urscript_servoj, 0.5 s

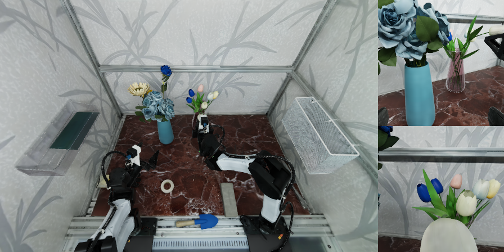R joints 46 109 62 59 40 -7, 441 -11 280, 99 8 14, 9 -100 0, 18. L joints 8 48 7 49 33 -4, 290 243 240, 88 -46 10, -46 -89 0, 95. Camera -104 56 882, 64 -1 -77, -1 -100 0
servoj([0.8009, 1.9011, 1.0845, 1.0213, 0.6956, -0.1229]) # right
rq_move(206) # right
servoj([0.1312, 0.8394, 0.1211, 0.8489, 0.5843, -0.0751]) # left
rq_move(0) # left

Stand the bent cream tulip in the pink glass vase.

servoj([0.7864, 2.0240, 1.1862, 1.1966, 0.7037, -0.2264]) # right
servoj([0.1264, 0.8274, 0.1247, 0.8355, 0.5810, -0.0732]) # left
